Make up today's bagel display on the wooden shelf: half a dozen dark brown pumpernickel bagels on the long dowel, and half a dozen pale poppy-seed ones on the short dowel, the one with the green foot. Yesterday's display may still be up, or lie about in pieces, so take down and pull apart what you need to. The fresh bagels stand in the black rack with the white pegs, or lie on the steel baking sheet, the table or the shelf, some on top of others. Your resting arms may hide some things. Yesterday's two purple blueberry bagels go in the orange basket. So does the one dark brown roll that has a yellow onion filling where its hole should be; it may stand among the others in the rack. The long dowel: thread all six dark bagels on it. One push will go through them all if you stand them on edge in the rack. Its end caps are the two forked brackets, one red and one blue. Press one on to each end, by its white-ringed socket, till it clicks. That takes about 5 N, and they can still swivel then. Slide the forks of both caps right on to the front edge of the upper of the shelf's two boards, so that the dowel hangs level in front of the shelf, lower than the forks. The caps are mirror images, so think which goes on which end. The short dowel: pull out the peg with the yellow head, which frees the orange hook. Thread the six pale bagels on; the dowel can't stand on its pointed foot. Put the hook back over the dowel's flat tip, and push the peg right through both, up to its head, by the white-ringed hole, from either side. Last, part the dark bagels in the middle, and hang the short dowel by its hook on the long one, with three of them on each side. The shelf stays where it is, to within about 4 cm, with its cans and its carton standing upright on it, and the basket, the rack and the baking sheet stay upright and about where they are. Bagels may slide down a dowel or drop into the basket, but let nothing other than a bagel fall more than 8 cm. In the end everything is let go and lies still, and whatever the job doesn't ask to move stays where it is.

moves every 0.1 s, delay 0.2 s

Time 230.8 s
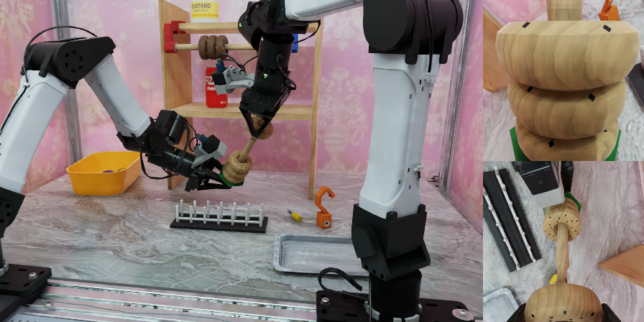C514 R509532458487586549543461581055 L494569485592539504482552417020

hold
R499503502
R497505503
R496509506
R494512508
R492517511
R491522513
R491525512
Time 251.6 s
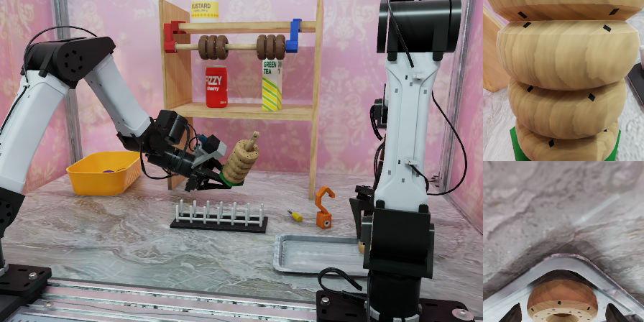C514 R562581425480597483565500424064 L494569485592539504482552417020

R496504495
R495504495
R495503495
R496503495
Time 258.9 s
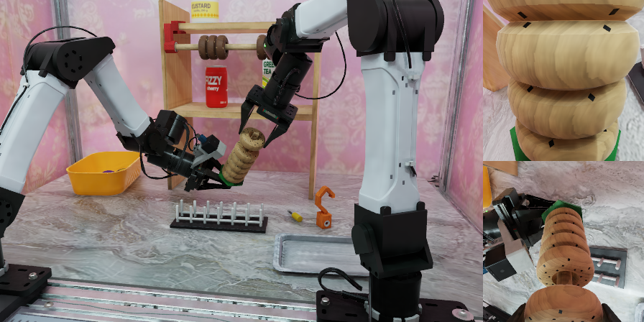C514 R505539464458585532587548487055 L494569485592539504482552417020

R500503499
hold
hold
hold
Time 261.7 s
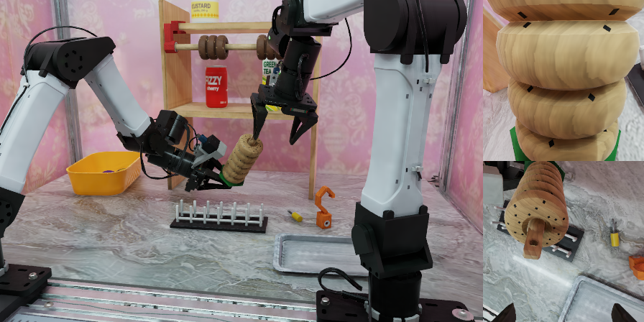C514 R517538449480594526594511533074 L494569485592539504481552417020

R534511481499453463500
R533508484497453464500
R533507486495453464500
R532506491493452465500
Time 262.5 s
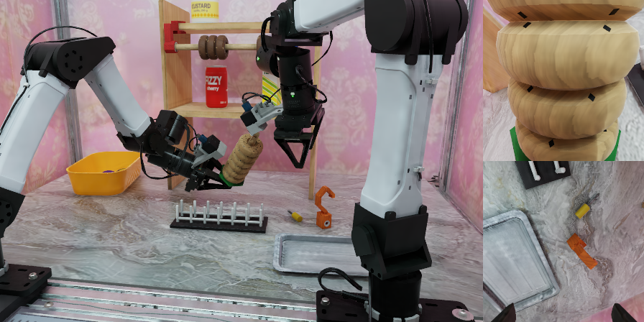C514 R531544443519595523525473593074 L494569485592539504481552417020

R519523527482458467500
R513522528485466474500
R509518528488473480500
R506507520493483487500
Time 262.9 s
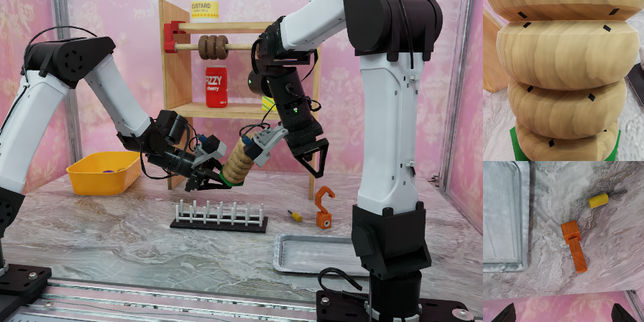C514 R536553448538591517481490598074 L494569485592539504481552417020

R506499513497490491500
R505495507498494494500
R505495504498496495500
R505496503498497495500
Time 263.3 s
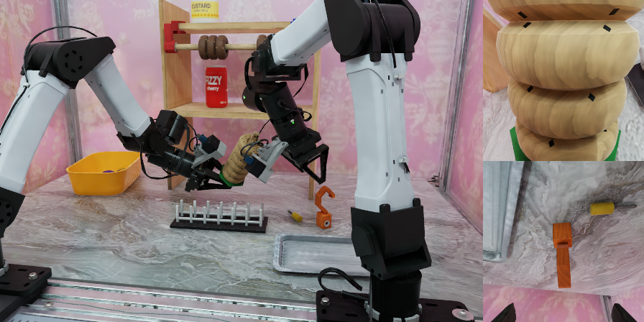C514 R536556452542589518468496595074 L494569485592539504481552417020

R505497502498498495500
R505498501498499496500
R504500499498499497500
R503500498
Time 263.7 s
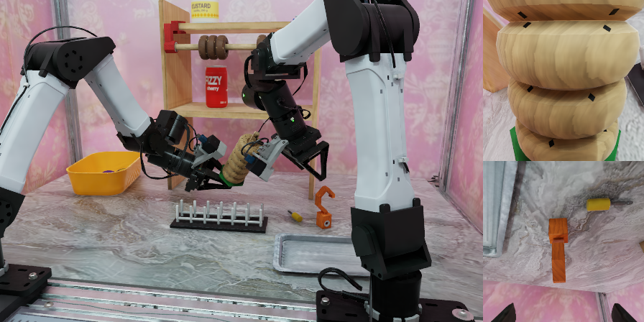C514 R537555454544588519466496594074 L494569485592539504481552417020

R501500498
hold
hold
hold
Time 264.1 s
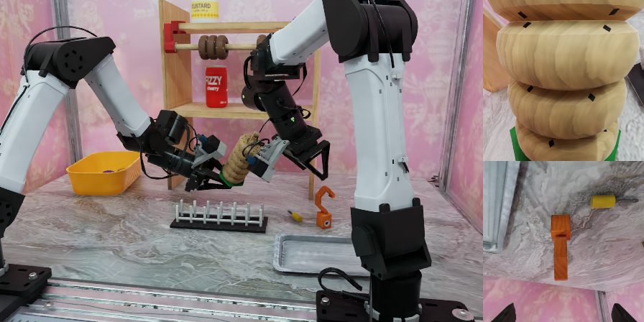C514 R537555453546587518465498594074 L494569485592539504481552417020

hold
R504508504500500500464
R508517508501499500464
R512524509501499500482
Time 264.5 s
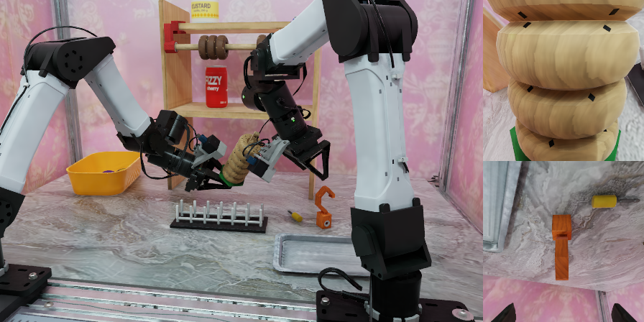C514 R537555453546587518465499594057 L494569485592539504481552417020

R515529507
R514528507
R512526507501499500500
R509521506
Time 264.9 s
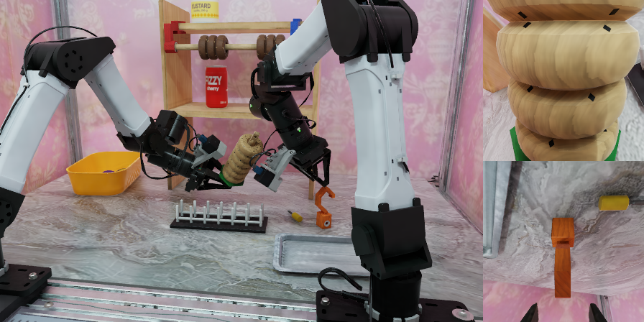C514 R542562454546587517465500594039 L494569485592539504481552417020

R508517504500500500500
R505511503
R503507502
R501506500
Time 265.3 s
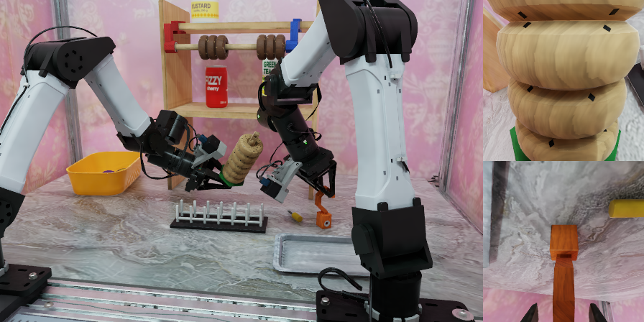C514 R545566456546587517465500594039 L494569485592539504481552417020

R501505499
R501505499
R501504499
R501502499
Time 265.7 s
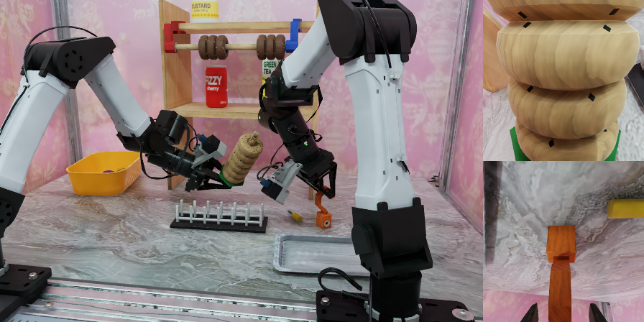C514 R545567456546587517465500594039 L494569485592539504481552417020

hold
hold
hold
hold
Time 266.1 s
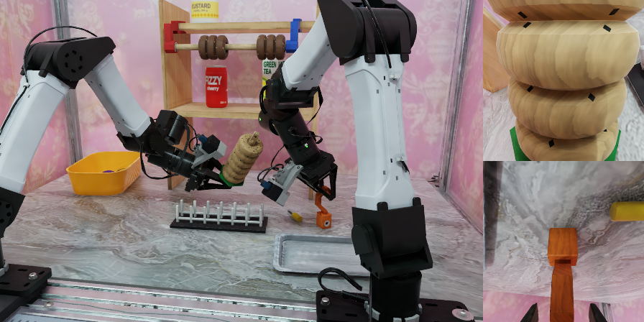C514 R545568456546587517465500594039 L494569485592539504481552417020

R500500500500500500468
R500500500500500500468
R500500500500500500485
R500500500500500500494
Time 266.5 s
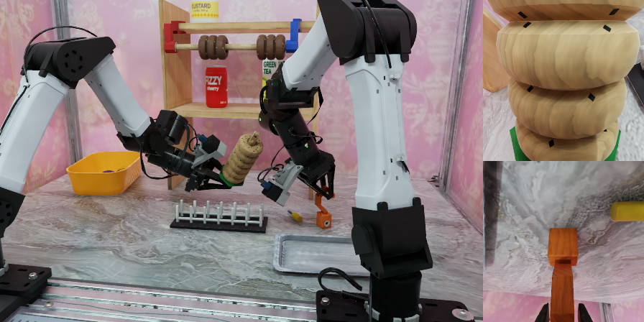C514 R545568456546587517465500594013 L494569485592539504481552417020

R500500500500500500494
R500500500500500500494
L489496503503497501490
L478492506505495503490
L461481509509492505490
L448465516514489505490
L445456518516489505490
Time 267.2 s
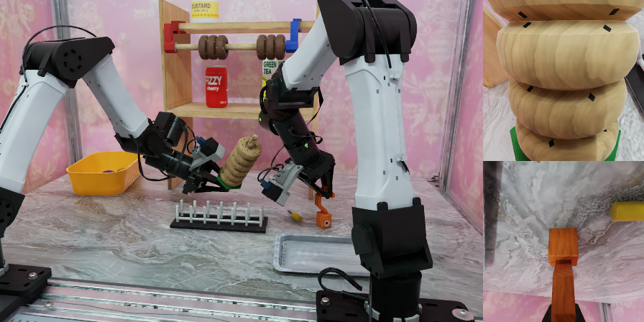C514 R545568456546587517465500594013 L490571485590542507483552416020

L449459516515490505490
R500488498 L461473509511493504490
R501476495499501500490 L470486504507495504490
R492461499505503503490 L482496499503497504490
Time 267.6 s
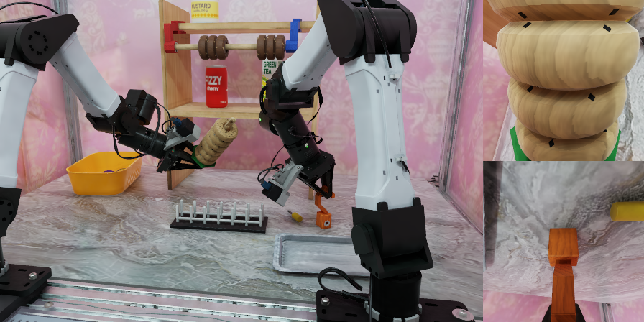C514 R545568456546587517465500594013 L474556492587541526492564424020

R482447506512506507490 L490498498502499503490
R465436509522508513490 L495497497
R451433508527509518490 L496496497
R444433501528509523490 L496496498
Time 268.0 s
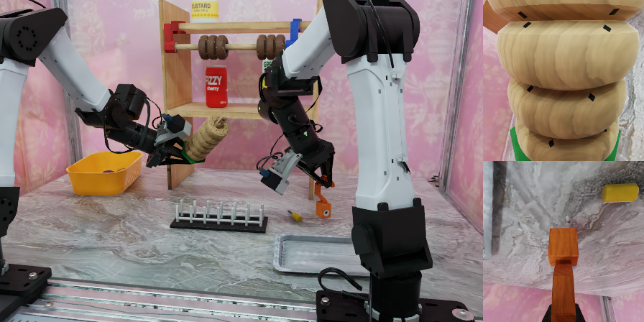C514 R542557457544587522468492594013 L470556492586543528492565424020

R444433497528511526490 L496496498
R446432492526512529490 L497495499
R447431488525511531490 L497497499
R450430483523510534490
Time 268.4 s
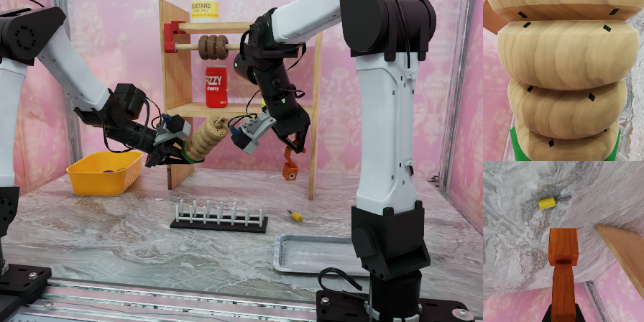C514 R525539457529585544477462590013 L470555492586543528491566425020

R454430479521509535490
R457438485518507533490
R459447492516505531490
R467471501510504522490
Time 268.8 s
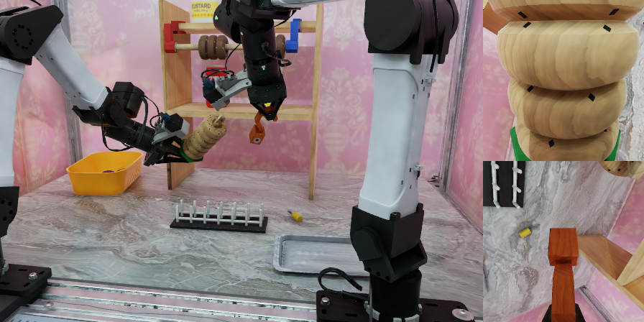C514 R510521452509580559495441581013 L469555491585543529491566426020

R473488508506503516490
R480491509505503512490
R484491508504502510490
R486489506504501509490
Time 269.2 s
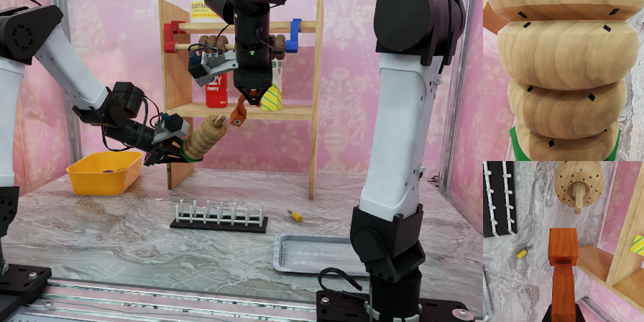C514 R505518452502578563504437578013 L469555491585543529491566426020

R488487504505501509490
R488487504505501509490
R488487504504500508490
R490488503504500507490
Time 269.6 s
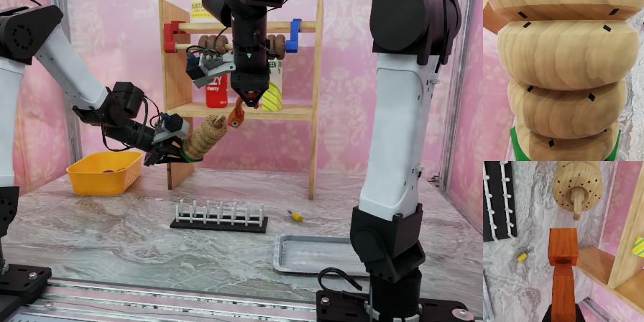C514 R504518452501578563506437577013 L469555491585543529491566426020

R493489502503500505490
R496492501502500504490
R499495500
R500497500
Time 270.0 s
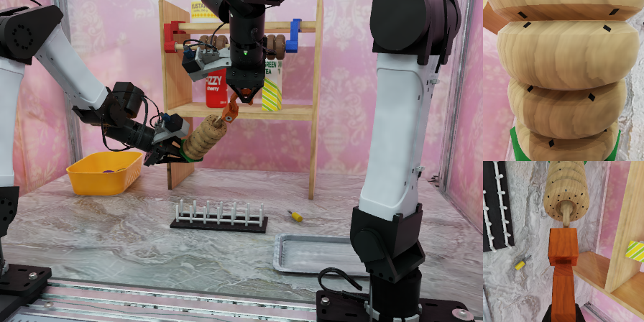C514 R501516453497576565509435576013 L469555491585543529491566426020

R501498500
R502498500
R502498500
R502499500
R502499499
R501499499
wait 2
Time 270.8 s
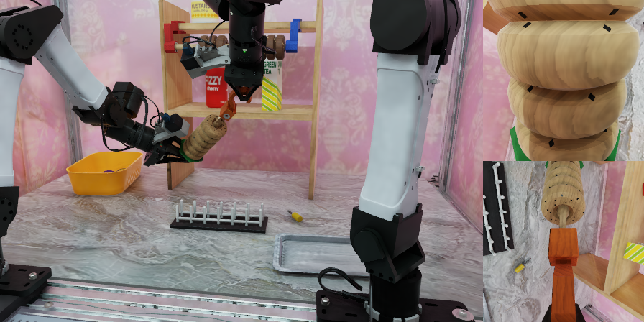C514 R501515453496576565510435575013 L469555491585543529491566426020

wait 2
R500501501501500500490
R498502502501499501490
R499504502
R499508502
R499510500
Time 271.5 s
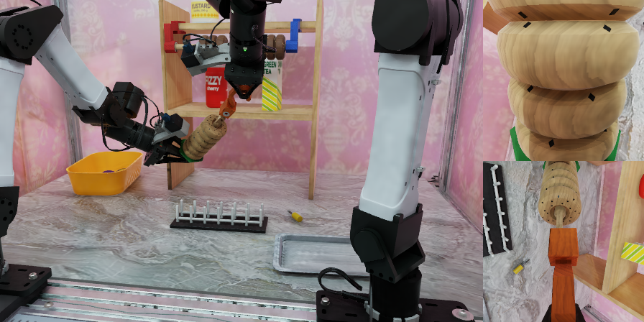C514 R500514453495574567511434574013 L469555491585543529491566426020

R500509501
R500507500
R500507500
R501507500
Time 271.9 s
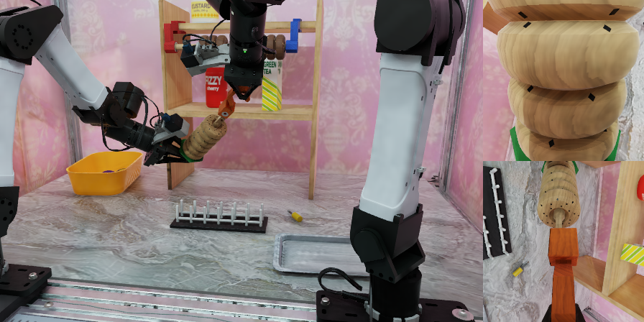C514 R500515454494574567511434574013 L469555491585543529491566426020

R501507500
R501506500
R501504500
hold
